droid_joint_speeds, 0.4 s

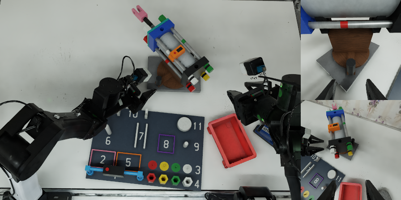R joints 1 55 62 -51 -19 -17, 268 -247 271, 69 34 -64, 44 -90 0, 44. L joints -37 111 44 43 13 5, 359 -19 75, 58 -72 -39, -78 -63 0, 45. Camera -23 -23 990, 34 0 -94, 1 -100 1

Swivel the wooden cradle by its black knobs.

[0.00, 0.00, 0.00, 0.00, 0.00, 0.00, 0.50, 0.00, 0.08, 0.00, 0.08, 0.00, 0.00, 0.51]
